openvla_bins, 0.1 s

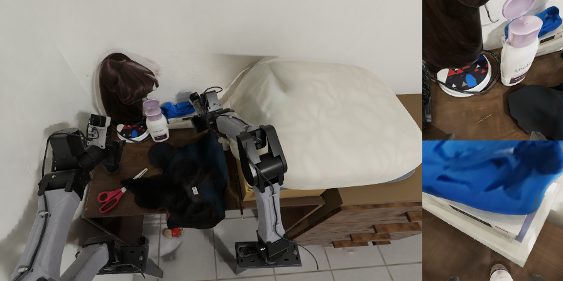R -53 -83 972, -39 -4 92, 82 -47 32, 51. L -312 2 736, 18 -39 90, 97 20 -11, 56. Camera 849, 1 -55 -83

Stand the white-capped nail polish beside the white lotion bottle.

128 128 129 127 128 128 139 128 128 128 128 128 128 156
